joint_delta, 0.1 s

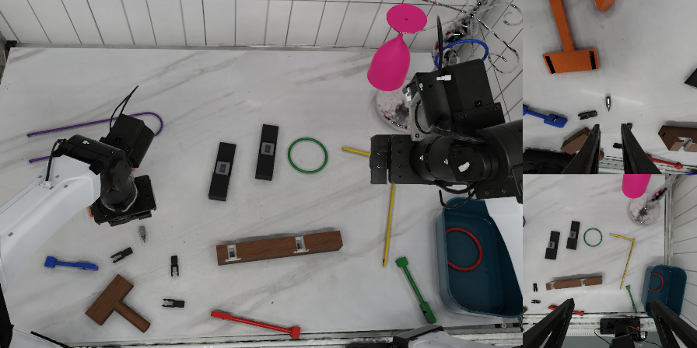R joints 15 80 99 -85 8 14, 278 -251 301, 43 -2 -90, -1 -100 2, 92. L joints -22 94 66 -59 0 -37, 275 196 86, 5 -1 -100, 26 -96 2, 25. Camera 0 11 849, 42 -7 -90, -3 -100 6

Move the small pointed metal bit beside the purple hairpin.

L500517481511506490499
